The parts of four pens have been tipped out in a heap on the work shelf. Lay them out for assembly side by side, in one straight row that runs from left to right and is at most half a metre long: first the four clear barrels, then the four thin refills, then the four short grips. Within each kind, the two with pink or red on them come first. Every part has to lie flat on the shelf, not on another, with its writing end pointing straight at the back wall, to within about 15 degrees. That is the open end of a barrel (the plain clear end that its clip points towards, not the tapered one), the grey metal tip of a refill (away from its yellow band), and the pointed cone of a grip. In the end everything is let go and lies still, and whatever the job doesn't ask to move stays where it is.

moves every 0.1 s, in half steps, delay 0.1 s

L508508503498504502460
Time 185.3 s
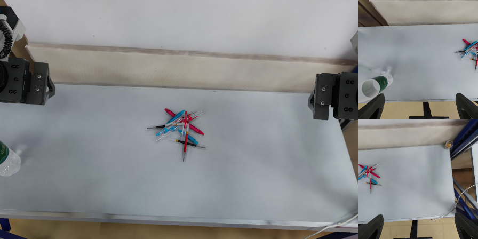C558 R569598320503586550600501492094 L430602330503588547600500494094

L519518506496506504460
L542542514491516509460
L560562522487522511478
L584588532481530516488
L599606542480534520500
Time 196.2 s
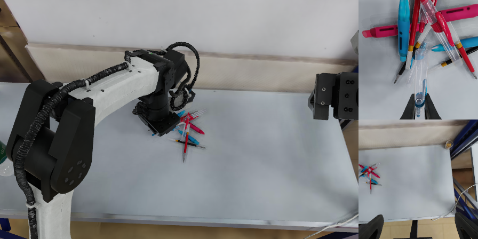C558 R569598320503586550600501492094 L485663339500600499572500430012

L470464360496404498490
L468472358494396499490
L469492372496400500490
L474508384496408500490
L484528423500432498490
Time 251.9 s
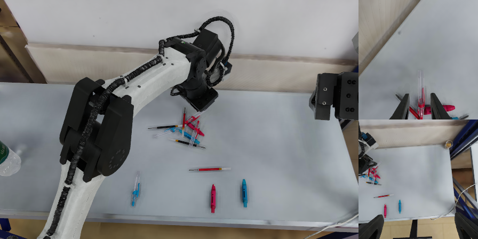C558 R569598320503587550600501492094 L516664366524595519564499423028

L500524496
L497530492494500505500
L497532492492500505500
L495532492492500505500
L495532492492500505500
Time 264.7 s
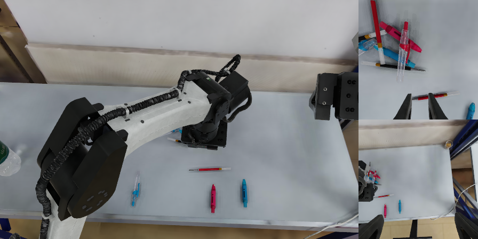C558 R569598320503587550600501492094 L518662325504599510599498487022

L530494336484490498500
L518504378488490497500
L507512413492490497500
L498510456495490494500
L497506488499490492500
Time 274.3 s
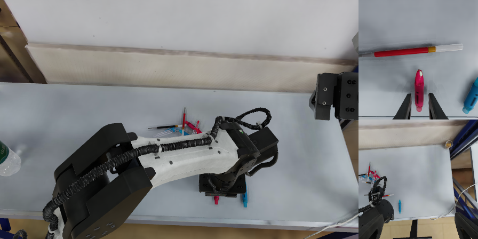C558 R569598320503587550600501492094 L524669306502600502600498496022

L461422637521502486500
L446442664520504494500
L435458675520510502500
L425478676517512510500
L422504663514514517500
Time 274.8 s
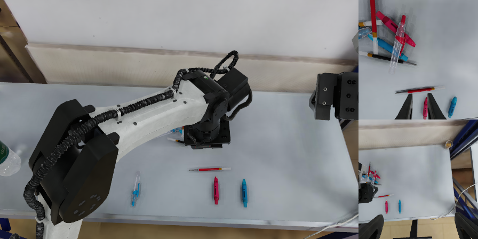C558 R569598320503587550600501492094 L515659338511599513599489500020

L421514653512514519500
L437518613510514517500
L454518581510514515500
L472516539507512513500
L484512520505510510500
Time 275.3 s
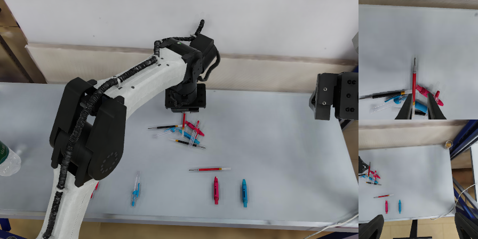C558 R569598320503587550600501492094 L504665360506599516600495497020

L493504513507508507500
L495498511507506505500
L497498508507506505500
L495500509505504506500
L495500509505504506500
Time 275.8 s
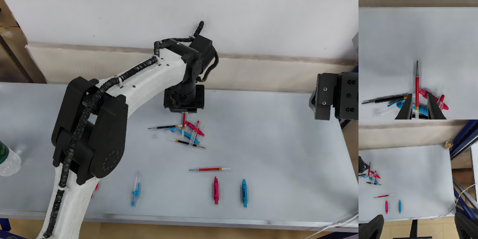C558 R569598320503587550600501492094 L504665360505599516600495495020

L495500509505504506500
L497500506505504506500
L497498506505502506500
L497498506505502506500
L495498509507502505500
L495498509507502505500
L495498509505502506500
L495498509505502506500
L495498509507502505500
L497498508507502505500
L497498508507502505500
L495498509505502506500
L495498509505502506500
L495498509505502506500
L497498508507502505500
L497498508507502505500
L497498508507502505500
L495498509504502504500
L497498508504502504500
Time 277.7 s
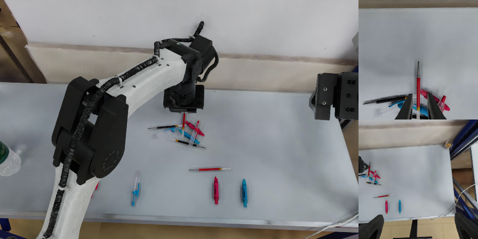C558 R569598320503587550600501492094 L504665360504599516600496495020

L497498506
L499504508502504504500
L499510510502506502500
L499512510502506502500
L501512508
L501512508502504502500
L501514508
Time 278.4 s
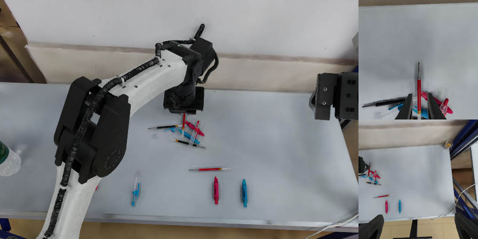C558 R569598320503587550600501492094 L504667360504599515600497493020

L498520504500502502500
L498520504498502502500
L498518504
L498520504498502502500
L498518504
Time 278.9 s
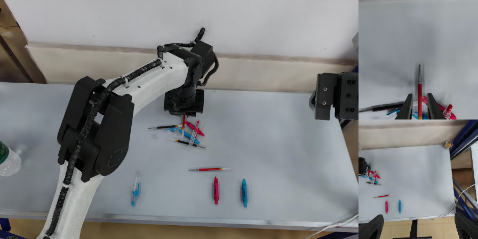C558 R569598320503587550600501492094 L503671360502599513600499493020

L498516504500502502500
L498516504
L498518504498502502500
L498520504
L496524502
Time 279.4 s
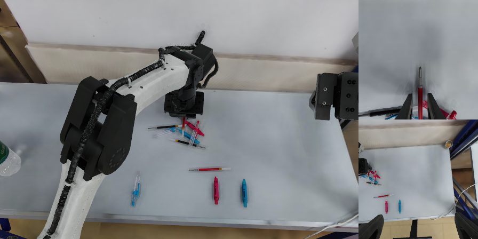C558 R569598320503587550600501492094 L503673360501599511600500492020

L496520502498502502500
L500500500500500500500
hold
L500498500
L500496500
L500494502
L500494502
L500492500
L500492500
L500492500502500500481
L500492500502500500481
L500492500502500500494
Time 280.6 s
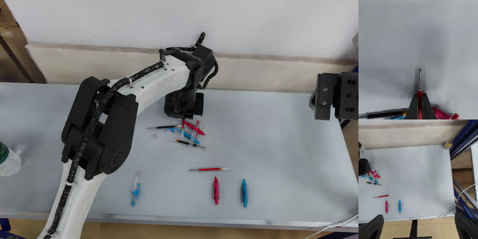C558 R569598320503587550600501492094 L503673360501599511600500492004

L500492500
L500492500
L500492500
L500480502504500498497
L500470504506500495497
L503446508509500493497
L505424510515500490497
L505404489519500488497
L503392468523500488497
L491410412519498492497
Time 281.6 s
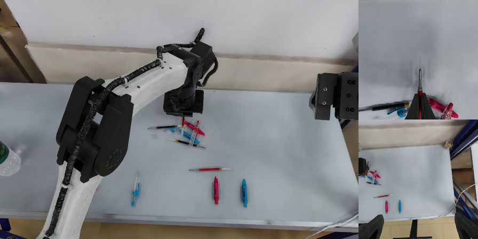C558 R569598320503587550600501492094 L502666357503599514600498492004

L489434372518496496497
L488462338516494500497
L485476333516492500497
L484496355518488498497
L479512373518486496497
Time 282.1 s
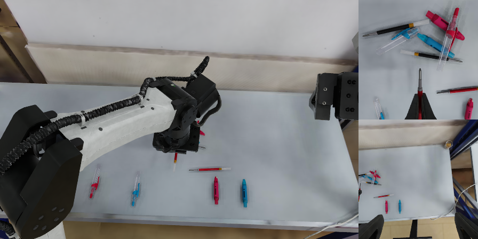C558 R569598320503587550600501492094 L498661322500599517599502489004

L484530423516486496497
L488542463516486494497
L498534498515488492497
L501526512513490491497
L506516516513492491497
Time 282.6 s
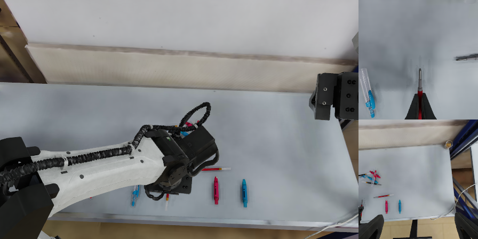C558 R569598320503587550600501492094 L494670309498598519600504492004

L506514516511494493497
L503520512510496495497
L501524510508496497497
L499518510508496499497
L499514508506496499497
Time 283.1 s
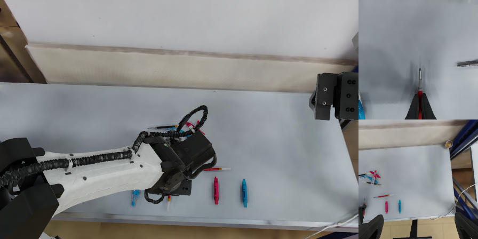C558 R569598320503587550600501492094 L494673310501598522600500494004

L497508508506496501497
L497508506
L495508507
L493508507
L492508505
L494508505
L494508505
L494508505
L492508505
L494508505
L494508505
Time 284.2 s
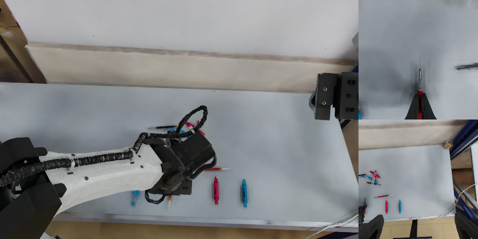C558 R569598320503587550600501492094 L495673310502597523600500495004

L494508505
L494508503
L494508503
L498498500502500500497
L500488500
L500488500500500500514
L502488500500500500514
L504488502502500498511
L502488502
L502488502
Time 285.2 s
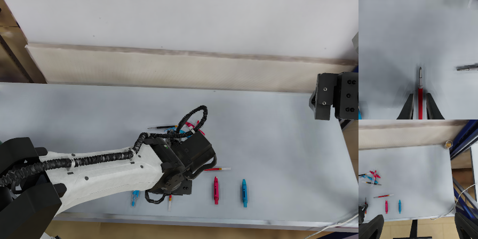C558 R569598320503587550600501492094 L495673310502597524600500495017

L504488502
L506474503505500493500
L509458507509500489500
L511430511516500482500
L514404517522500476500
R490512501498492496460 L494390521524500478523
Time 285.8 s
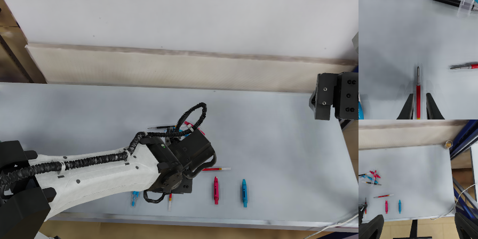C558 R569598320503587550600501492094 L496667312508596528600493495017

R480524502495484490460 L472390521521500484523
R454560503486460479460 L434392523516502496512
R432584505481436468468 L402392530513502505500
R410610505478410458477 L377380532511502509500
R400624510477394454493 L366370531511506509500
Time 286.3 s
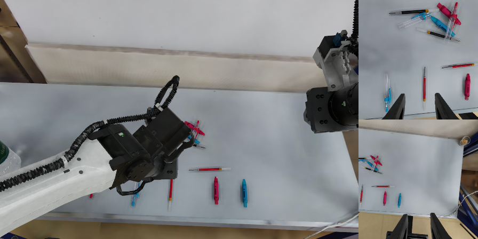C558 R557612319498592538598493521023 L484649317512592538599488498040

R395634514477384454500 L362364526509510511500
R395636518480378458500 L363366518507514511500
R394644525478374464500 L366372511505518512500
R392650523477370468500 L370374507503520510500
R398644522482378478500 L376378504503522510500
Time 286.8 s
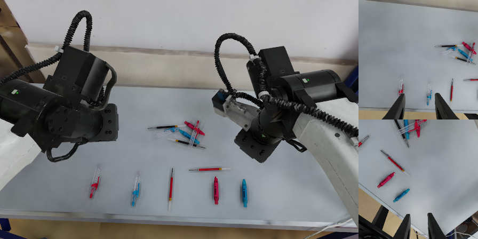C558 R536637319497598519558486581023 L457626326503589545600495503040

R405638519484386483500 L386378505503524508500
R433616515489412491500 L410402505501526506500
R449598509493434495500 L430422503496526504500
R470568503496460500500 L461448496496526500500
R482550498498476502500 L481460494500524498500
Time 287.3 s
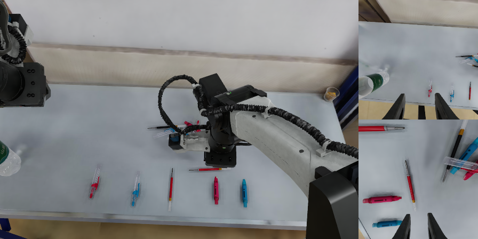C558 R522662323498600508501492600023 L430604331497588547600502502040

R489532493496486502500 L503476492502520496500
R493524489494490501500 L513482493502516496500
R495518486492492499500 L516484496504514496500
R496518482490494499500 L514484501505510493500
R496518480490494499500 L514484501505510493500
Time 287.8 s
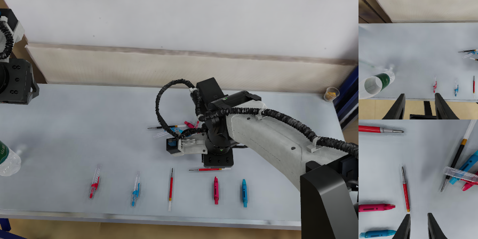C558 R521664324497599510497489599023 L429603330499589545600503497040

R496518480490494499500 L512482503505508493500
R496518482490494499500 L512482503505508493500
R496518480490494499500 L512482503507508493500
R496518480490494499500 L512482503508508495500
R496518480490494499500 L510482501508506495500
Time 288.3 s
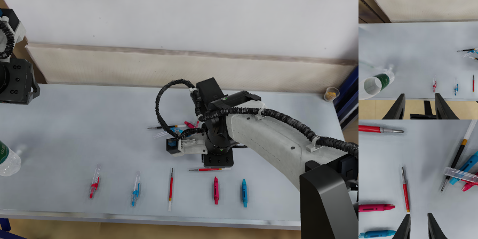C558 R521664324497599511497489599023 L429603330500589545600502496040

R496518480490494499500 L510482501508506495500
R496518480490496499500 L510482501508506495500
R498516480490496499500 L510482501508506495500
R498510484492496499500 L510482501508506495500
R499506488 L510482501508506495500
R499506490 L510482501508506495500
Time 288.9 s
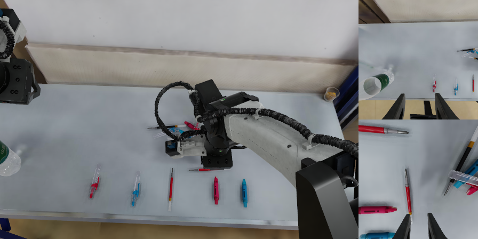C558 R520665323497600509495491600023 L429603330501589545600502495040

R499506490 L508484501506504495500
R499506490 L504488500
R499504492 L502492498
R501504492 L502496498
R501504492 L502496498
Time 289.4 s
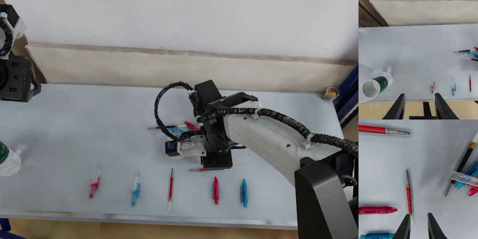C558 R520665323497600508495492600023 L430601330503588547600500493040

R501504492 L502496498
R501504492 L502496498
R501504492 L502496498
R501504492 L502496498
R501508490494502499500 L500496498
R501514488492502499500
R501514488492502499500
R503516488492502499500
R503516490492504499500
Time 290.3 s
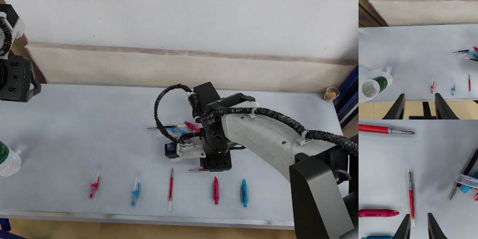C558 R520667322497600505494495600023 L430601330503588547600500493040

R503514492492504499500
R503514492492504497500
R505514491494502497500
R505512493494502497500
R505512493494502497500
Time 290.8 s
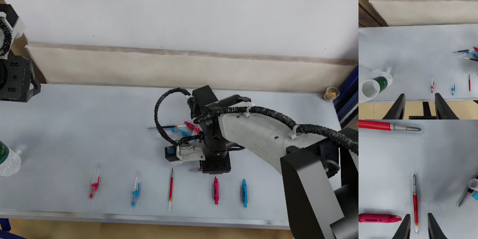C558 R520671321498600500494499600023 L430601330503588547600500493040

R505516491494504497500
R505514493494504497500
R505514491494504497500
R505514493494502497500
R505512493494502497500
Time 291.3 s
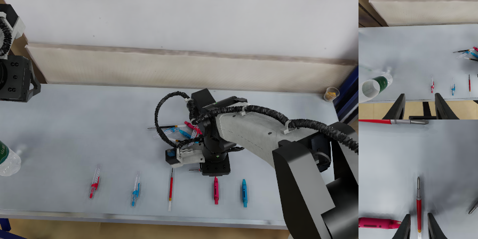C558 R521673320500600497494503600023 L430601330503588547600500493040

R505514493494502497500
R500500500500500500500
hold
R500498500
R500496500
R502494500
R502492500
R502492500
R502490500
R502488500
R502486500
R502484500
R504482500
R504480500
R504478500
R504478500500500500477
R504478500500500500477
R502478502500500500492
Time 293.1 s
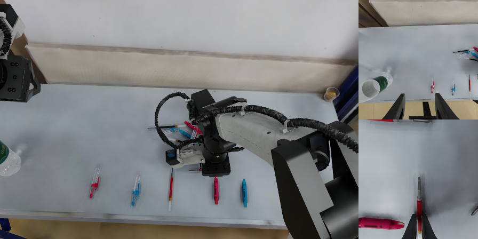C558 R521673319500600496494504600004 L430601330503588547600500493040

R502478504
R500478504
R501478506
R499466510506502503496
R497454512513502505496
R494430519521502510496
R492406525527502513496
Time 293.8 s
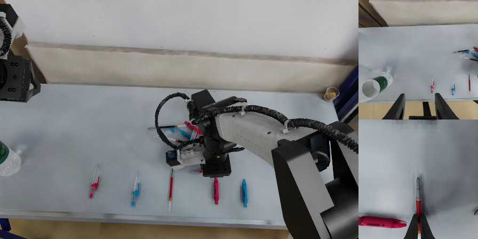C558 R521672319500600497493503600004 L430601330503588547600500493040

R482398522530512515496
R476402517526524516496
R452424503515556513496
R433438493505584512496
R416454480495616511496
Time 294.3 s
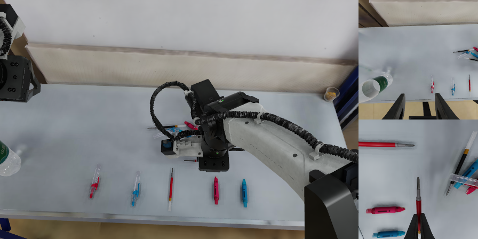C558 R514660320493599509508492599004 L430601330503588547600500493040

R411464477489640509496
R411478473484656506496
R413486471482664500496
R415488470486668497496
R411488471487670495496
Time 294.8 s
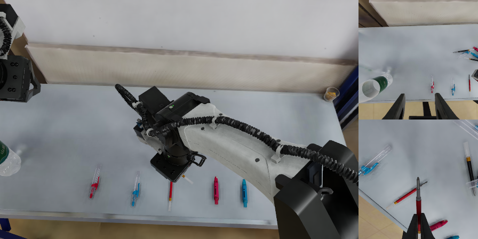C558 R495658313494600503568501574004 L430601330503588547600500493040

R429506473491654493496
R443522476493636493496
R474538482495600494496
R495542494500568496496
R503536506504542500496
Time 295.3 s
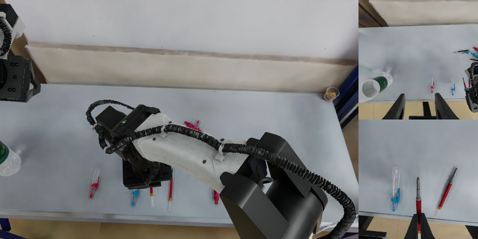C558 R483664306500600497600500508004 L430601330503588547600500493040

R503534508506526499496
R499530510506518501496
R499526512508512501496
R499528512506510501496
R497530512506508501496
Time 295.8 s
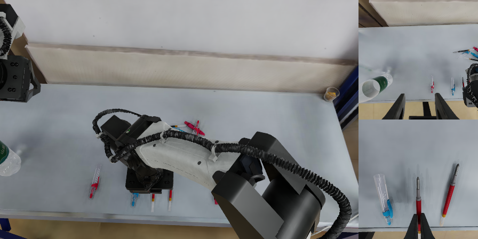C558 R485670305500600497600500500004 L430601330503588547600500493040

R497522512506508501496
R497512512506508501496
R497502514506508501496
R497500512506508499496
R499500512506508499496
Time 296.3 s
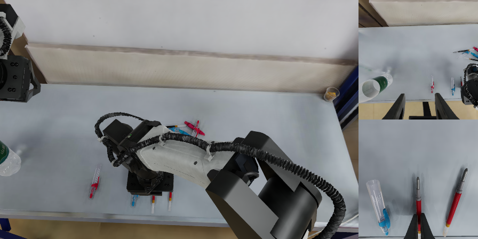C558 R484673305500600498600500500004 L430601330503588547600500493040

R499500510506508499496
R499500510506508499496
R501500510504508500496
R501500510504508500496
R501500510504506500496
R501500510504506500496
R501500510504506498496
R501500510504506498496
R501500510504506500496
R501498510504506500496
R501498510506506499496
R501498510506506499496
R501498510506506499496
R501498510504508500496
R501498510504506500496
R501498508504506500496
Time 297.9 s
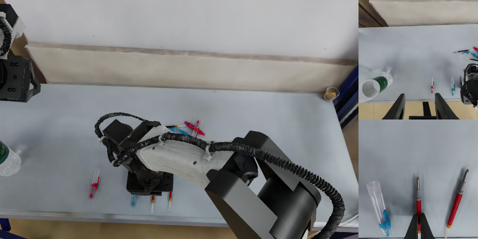C558 R484673305500600498600500499004 L430601330503588547600500493040

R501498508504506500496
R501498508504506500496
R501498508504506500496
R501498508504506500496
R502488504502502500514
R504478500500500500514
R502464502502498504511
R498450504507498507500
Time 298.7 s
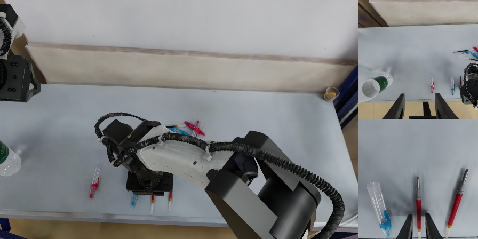C558 R484673305500600498600500498017 L430601330503588547600500493040

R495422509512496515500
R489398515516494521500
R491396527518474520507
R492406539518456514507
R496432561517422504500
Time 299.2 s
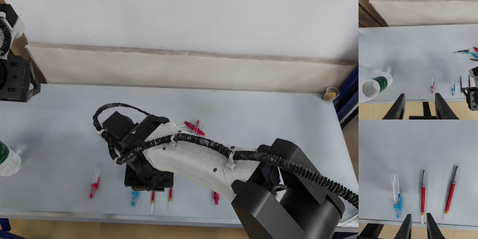C558 R482663307491600504599508506023 L430601330503588547600500493040

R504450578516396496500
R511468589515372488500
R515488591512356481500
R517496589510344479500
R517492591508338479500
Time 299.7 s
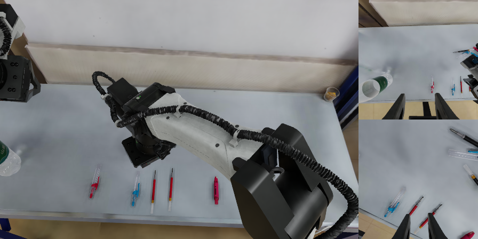C558 R482658324491599507574502568023 L430601330503588547600500493040

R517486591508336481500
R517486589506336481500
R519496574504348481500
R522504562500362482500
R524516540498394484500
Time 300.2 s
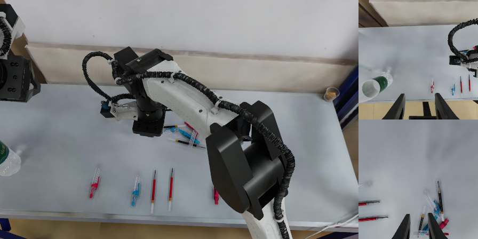C558 R482659342494600505494494600023 L430601330503588547600500493040

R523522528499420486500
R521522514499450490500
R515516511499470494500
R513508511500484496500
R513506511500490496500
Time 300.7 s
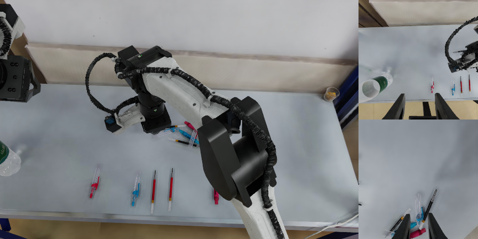C558 R483662344497600503463496593023 L430601330503588547600500493040

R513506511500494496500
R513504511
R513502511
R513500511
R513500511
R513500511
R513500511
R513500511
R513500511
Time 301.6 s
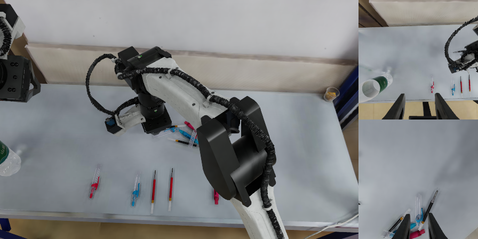C558 R483663344497600502461497592023 L430601330503588547600500493040

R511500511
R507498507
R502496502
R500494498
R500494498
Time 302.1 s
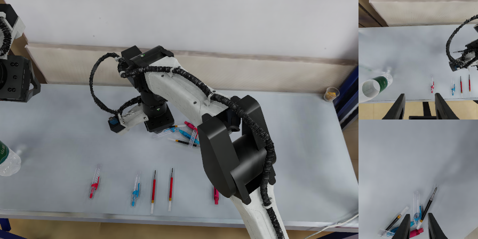C558 R485664346498600503460497592023 L430601330503588547600500493040

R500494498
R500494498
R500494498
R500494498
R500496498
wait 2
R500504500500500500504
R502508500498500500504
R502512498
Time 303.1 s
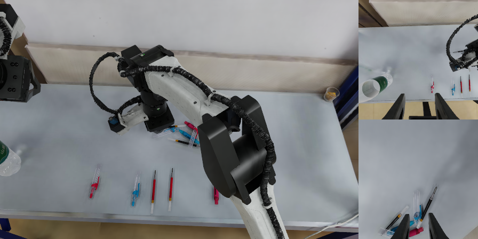C558 R485664346498600503460497592027 L430601330503588547600500493040

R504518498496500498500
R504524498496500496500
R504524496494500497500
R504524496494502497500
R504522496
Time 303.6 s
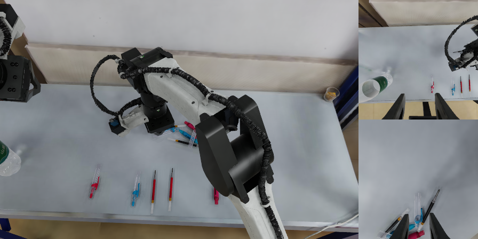C558 R485666345500600500460500592027 L430601330503588547600500493040

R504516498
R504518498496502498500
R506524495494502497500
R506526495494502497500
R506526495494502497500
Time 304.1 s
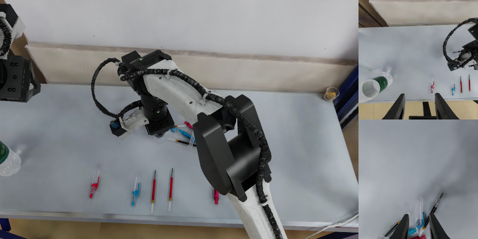C558 R485669345501600498460502592027 L430601330503588547600500493040

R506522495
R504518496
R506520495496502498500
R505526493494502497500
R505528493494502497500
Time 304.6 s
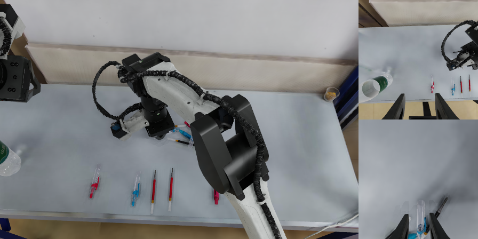C558 R486671344502600497460503592027 L430601330503588547600500493040

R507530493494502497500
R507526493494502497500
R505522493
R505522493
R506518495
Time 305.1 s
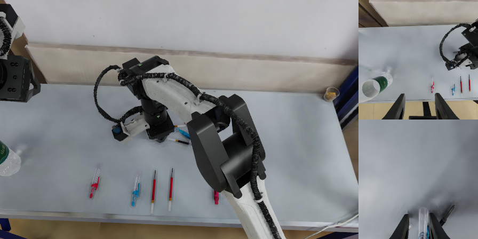C558 R486673344504600495460506591027 L430601330503588547600500493040

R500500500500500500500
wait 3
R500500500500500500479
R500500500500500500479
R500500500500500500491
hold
